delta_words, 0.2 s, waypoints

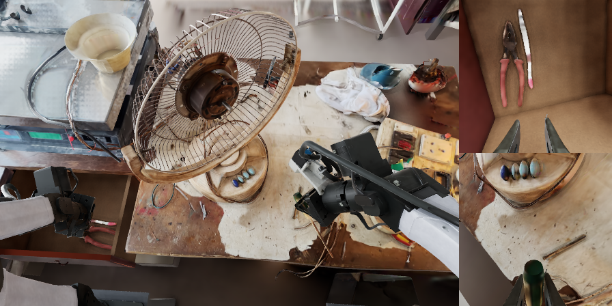R 144 615 182, -45 87 17, 74 26 62, 19. L -417 776 196, -20 96 20, 18 -16 97, 24. Camera 960, -2 89 45, 100 3 0

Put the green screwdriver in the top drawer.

R left 34 up 33 near 14 tipnear 9 cw 13 tipleft 22 close 19 L right 57 up 54 near 12 tipaway 5 cw 7 tipright 5 open 1
